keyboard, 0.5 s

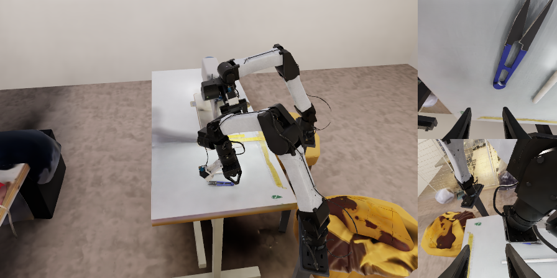R 116 659 934, 27 43 -86, -95 28 -15, 49. L 100 835 842, 31 95 -1, -15 5 99, 42. Camera 885, 0 61 79, 100 0 0

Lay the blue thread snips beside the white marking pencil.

L> r1 w1
